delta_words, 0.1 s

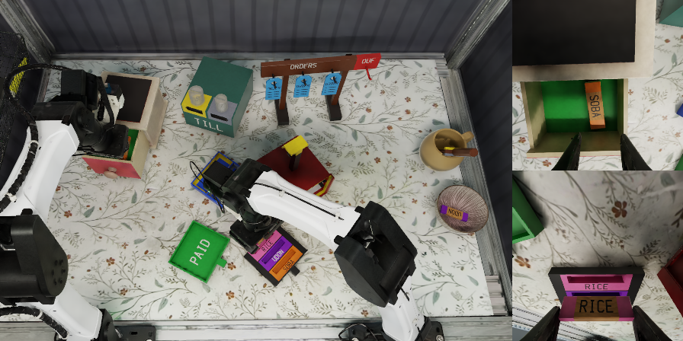R 23 867 216, 14 98 -13, 68 0 73, 63. L -307 799 406, 5 96 29, 99 0 -16, 34. Camera 928, 1 92 40, 100 -1 0

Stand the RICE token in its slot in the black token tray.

R right 2 down 10 away 4 ccw 1 close 11 L open 1
